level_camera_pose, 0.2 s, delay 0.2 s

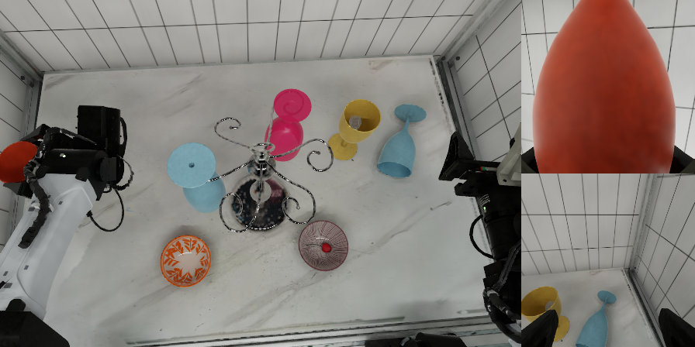R 379 492 225, 10 19 98, 99 -5 -10, 92. L -418 569 207, -97 22 11, -11 0 -99, 80. Camera 802, 2 95 32, 100 -2 0
R595623306510519598599495490092 L396642302403522511489500401080

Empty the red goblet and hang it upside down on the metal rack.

L422636287422546542453499412074
